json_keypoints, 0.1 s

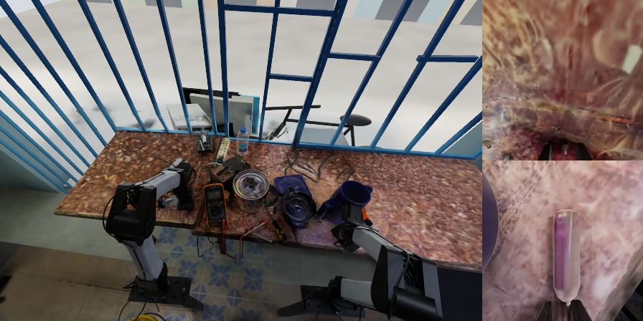R 218 -415 12, 20 -34 -92, -86 -50 0, 19. L 320 273 30, -1 -7 -100, 96 26 -3, 21. Camera -83 30 858, 65 2 -76, 6 -100 2
{"right": {"points": [194.7, -374.2, 123.0, 235.1, -404.9, 12.5, 201.6, -424.4, 12.5]}, "left": {"points": [320.8, 281.0, 150.0, 339.4, 278.6, 29.7, 299.7, 267.8, 30.8]}}

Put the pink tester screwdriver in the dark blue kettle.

{"right": {"points": [192.0, -374.1, 120.2, 224.0, -406.5, 8.5, 203.1, -418.8, 8.7]}, "left": {"points": [321.1, 280.9, 150.0, 331.8, 276.3, 29.9, 307.8, 269.8, 30.6]}}
